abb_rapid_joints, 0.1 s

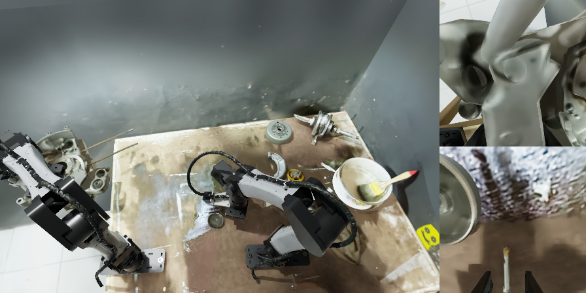R joints 39 79 37 -49 0 -36, 148 -110 21, -1 -1 -100, 97 -25 0, 31. L joints 47 88 77 -74 -5 -37, 183 450 158, 0 14 -99, 99 -10 -1, 47. Camera -177 -31 922, 55 -3 -83, -4 -100 1
T_ROB_R: MoveAbsJ [39.1,78.9,37.5,-49.1,-0.1,-36.4], vmax, fine, tool0;
T_ROB_R: g_MoveTo 31.0;
T_ROB_L: MoveAbsJ [47.1,87.7,77.1,-73.7,-5.4,-36.7], vmax, fine, tool0;
T_ROB_L: g_MoveTo 47.4;

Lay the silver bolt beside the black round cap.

T_ROB_R: MoveAbsJ [39.0,76.5,40.9,-54.8,0.0,-36.1], vmax, fine, tool0;
T_ROB_R: g_MoveTo 31.3;
T_ROB_L: MoveAbsJ [43.5,85.4,75.0,-74.2,-5.6,-39.4], vmax, fine, tool0;
T_ROB_L: g_MoveTo 1.9;
